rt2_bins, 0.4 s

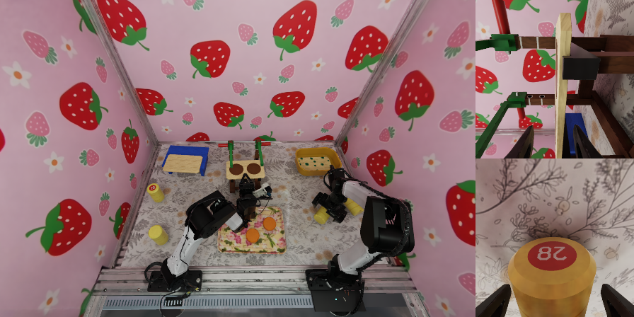R 264 -346 30, 0 0 -100, -71 -70 0, 94. L 405 26 113, 100 6 0, 0 0 -100, 42. Camera -116 63 893, 64 0 -77, -1 -100 0

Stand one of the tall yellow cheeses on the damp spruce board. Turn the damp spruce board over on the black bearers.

0 128 128 128 128 128 128 0 135 129 128 128 128 128 143
